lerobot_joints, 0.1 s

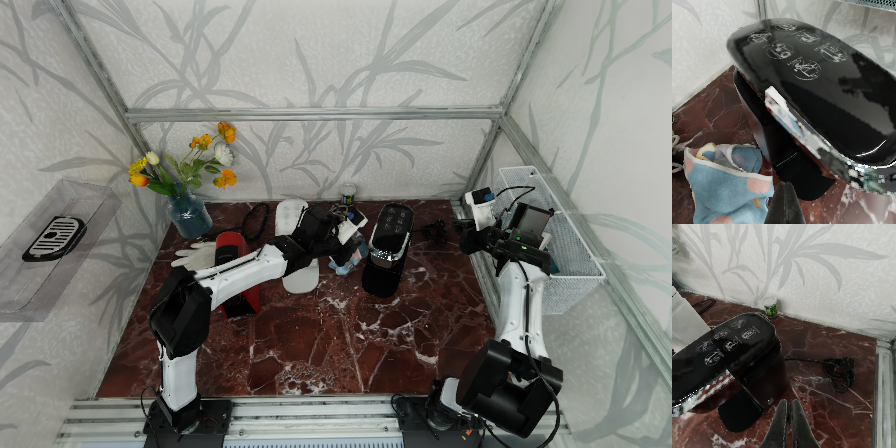R joints -28 77 70 -32 -46 -27, 375 -369 299, 81 37 -45, 39 -92 -6, 0. L joints -43 113 90 -8 12 8, 388 -120 207, 44 -73 -52, -86 -51 0, 0. Camera -120 -58 903, 64 0 -77, -1 -100 -1
{"right_j1.pos": -27.8, "right_j2.pos": 77.4, "right_j3.pos": 70.0, "right_j4.pos": -32.1, "right_j5.pos": -45.5, "right_j6.pos": -26.7, "right_grip.pos": 0, "left_j1.pos": -42.9, "left_j2.pos": 113.4, "left_j3.pos": 89.7, "left_j4.pos": -8.2, "left_j5.pos": 12.4, "left_j6.pos": 7.7, "left_grip.pos": 0}

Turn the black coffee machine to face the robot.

{"right_j1.pos": -24.9, "right_j2.pos": 80.3, "right_j3.pos": 64.8, "right_j4.pos": -24.4, "right_j5.pos": -47.8, "right_j6.pos": -30.6, "right_grip.pos": 0, "left_j1.pos": -43.6, "left_j2.pos": 116.6, "left_j3.pos": 88.8, "left_j4.pos": -4.2, "left_j5.pos": 11.9, "left_j6.pos": 7.1, "left_grip.pos": 0}
